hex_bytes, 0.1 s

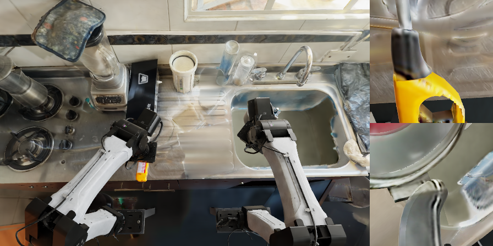R 246 701 213, 18 96 22, 77 0 -64, 26. L -145 727 154, -4 100 -2, 100 3 -8, 41. Camera 841, 0 93 37, 100 0 0

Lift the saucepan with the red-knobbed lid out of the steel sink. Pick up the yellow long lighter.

79C7BC7D6825800799FFF7FF7F18057F77F976AFFF
